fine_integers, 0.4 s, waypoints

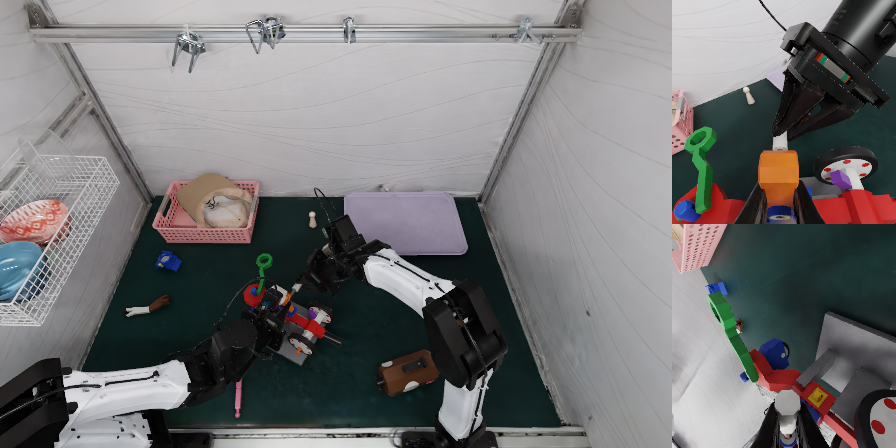R 332 17 146, 11 73 -68, -34 -62 -71, 14. L 263 56 166, 87 -42 -27, -48 -86 -17, 18. Camera -125 -61 900, 65 -1 -76, -1 -100 0
33165,1720,14580,-22749,4523,507,1415,26278,5630,16600,22592,-7418,17882,1751

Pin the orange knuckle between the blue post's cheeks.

32767,1922,14580,-22763,4604,487,0,26278,5630,16400,22671,-7361,17863,0
